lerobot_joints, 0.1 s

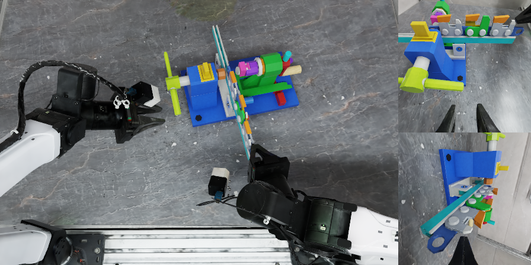R joints 73 56 25 -18 50 -47, 194 -120 134, 86 17 -49, 48 6 87, 0. L joints -17 83 38 -6 48 42, 277 88 119, 19 -85 -50, -98 -22 1, 26. Camera 3 6 815, 32 -1 -95, -1 -100 1
{"right_j1.pos": 72.7, "right_j2.pos": 55.8, "right_j3.pos": 24.7, "right_j4.pos": -17.5, "right_j5.pos": 50.4, "right_j6.pos": -47.2, "right_grip.pos": 0, "left_j1.pos": -17.2, "left_j2.pos": 83.0, "left_j3.pos": 37.7, "left_j4.pos": -5.6, "left_j5.pos": 48.4, "left_j6.pos": 42.1, "left_grip.pos": 27}

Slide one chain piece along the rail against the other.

{"right_j1.pos": 72.5, "right_j2.pos": 56.6, "right_j3.pos": 24.8, "right_j4.pos": -16.4, "right_j5.pos": 48.4, "right_j6.pos": -48.8, "right_grip.pos": 0, "left_j1.pos": -17.2, "left_j2.pos": 83.0, "left_j3.pos": 37.7, "left_j4.pos": -5.6, "left_j5.pos": 48.4, "left_j6.pos": 42.1, "left_grip.pos": 27}
